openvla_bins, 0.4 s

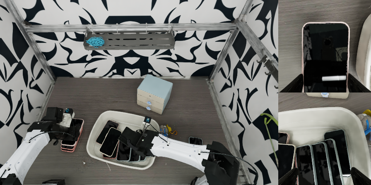R 10 226 823, 1 8 100, 96 29 -3, 89. L -346 211 852, 4 31 95, 99 7 -7, 75. Camera 910, 0 -62 -78

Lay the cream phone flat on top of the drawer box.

90 127 129 131 123 136 255 112 139 148 128 122 131 95
